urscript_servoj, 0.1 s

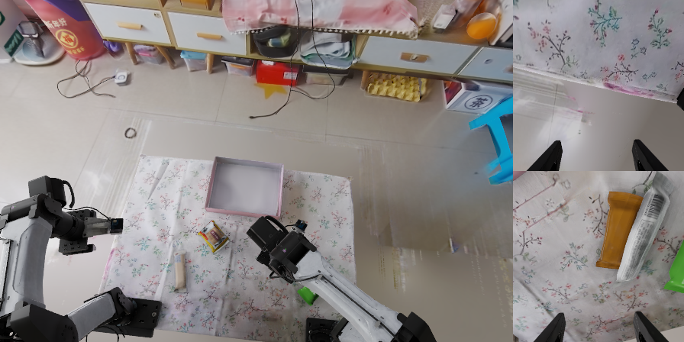R joints 50 86 63 -65 0 78, 167 -110 102, 3 3 -100, -46 -88 -4, 61. L joints 29 76 59 -74 0 105, 180 410 124, -1 0 -100, -97 -24 0, 62. Camera 70 -48 920, 41 3 -91, 10 -99 2
servoj([0.8771, 1.5008, 1.0990, -1.1272, 0.0041, 1.3567]) # right
rq_move(91) # right
servoj([0.5045, 1.3228, 1.0347, -1.2883, -0.0039, 1.8247]) # left
rq_move(88) # left

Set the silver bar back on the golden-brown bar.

servoj([0.7839, 1.4515, 1.0171, -1.1372, 0.0037, 1.3312]) # right
rq_move(89) # right
rq_move(85) # left
